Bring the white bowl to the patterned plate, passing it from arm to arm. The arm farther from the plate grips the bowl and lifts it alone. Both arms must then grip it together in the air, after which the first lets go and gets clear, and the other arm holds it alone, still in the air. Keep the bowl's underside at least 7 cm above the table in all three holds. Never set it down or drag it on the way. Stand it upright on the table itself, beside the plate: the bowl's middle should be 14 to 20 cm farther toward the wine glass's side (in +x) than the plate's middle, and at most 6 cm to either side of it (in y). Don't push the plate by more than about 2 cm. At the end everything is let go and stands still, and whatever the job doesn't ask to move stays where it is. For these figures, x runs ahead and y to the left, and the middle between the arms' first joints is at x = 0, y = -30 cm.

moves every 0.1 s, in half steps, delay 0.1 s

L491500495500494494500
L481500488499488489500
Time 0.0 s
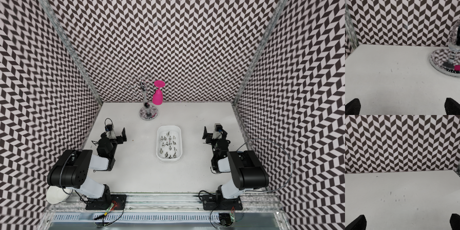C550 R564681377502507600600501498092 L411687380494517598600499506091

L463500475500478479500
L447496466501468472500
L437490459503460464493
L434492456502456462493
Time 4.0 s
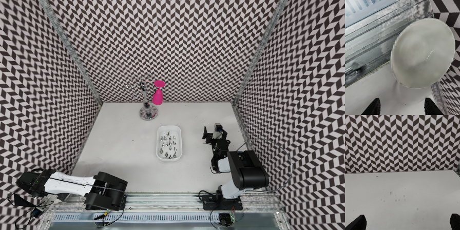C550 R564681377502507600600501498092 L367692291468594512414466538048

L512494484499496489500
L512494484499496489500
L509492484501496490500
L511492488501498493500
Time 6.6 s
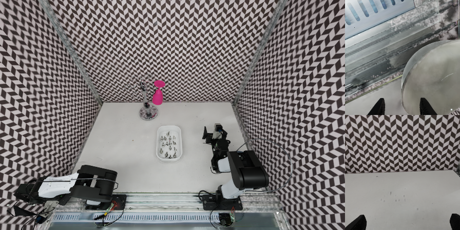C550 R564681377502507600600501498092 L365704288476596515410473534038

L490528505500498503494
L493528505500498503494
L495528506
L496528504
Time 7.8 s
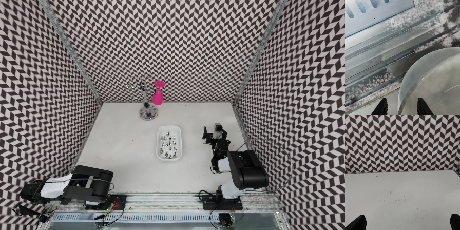C550 R564681377502507600600501498092 L363709290475595515410471533033

L500502500
hold
hold
hold
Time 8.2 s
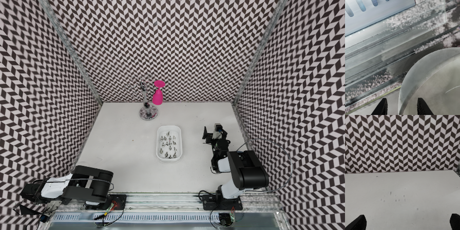C550 R564681377502507600600501498092 L363710290474595516410471533033

hold
L501500499499500499467
L500500497499500499467
L501500499499500499488
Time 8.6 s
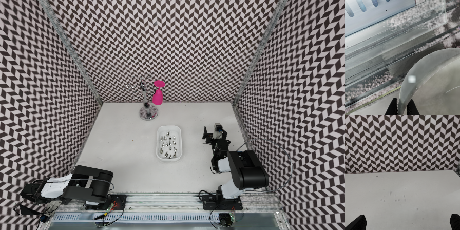C550 R564681377502507600600501498092 L363710290475596515410471533008

L499498501501502501495
L499498501501502501495
L499498501500502500495
R494498497496500502500 L500486500
R491498495493500502500 L503472500
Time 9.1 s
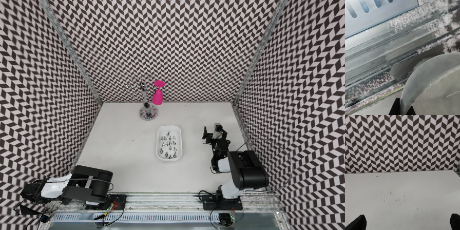C550 R564681377502507600600501498092 L363710289475596515410472533005

R485496492489500503500 L507446504
R481496491486500504500 L506422508500506503495
R475500488479500505495 L501406523502514507495
R475506486475502507495 L506406532500520506495
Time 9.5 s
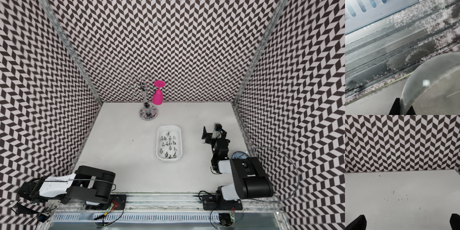C550 R562679376501510600600501499091 L365704290477596515410473534005

R472512483468502509494 L515420546501526501495
R472518480464502507500 L521430554500530500495
R471522479461504508500 L526440561500534500495
R471524476458504508500 L527444565500536503495
